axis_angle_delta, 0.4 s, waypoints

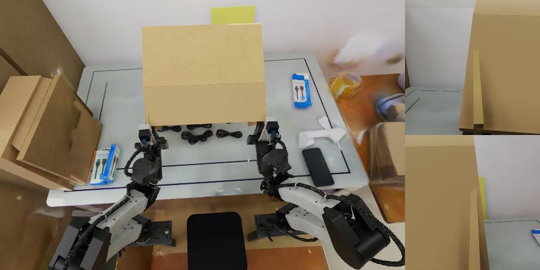R 326 -188 242, 99 -3 17, -3 -100 -4, 4. L 324 194 254, 98 4 19, 4 -100 1, 4. Camera -86 26 895, 48 -1 -88, -6 -100 -2

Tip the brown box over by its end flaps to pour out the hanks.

right position: -0.2 -0.2 0.9; rotation: -0.09 -0.92 -0.39 1.7; gripper: 0.0
left position: 0.0 -0.4 0.2; rotation: -0.27 -0.37 -0.89 1.6; gripper: 0.0
